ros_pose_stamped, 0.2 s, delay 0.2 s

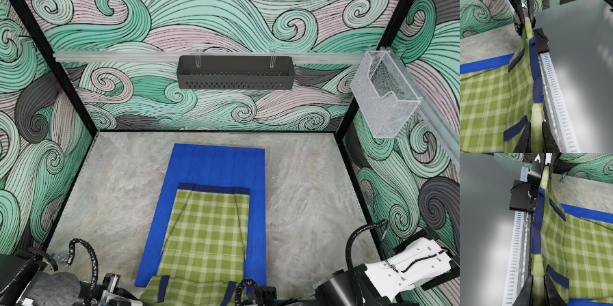R -28 -65 261, 10 79 -61, 98 2 19, 11. L -15 120 261, -3 -82 -57, -97 16 -18, 11. Camera -117 -55 885, 64 0 -77, 0 -100 1
right_pose: {position: {x: -0.0285, y: -0.0650, z: 0.2606}, orientation: {x: -0.597, y: -0.668, z: -0.365, w: 0.252}}
right_gripper: {position: 0.0114}
left_pose: {position: {x: -0.0148, y: 0.1205, z: 0.2610}, orientation: {x: 0.543, y: -0.700, z: 0.356, w: 0.296}}
left_gripper: {position: 0.0114}

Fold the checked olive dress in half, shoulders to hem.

right_pose: {position: {x: -0.0296, y: -0.0625, z: 0.2631}, orientation: {x: -0.595, y: -0.667, z: -0.366, w: 0.259}}
right_gripper: {position: 0.0000}
left_pose: {position: {x: -0.0166, y: 0.1210, z: 0.2626}, orientation: {x: 0.537, y: -0.705, z: 0.354, w: 0.299}}
left_gripper: {position: 0.0000}
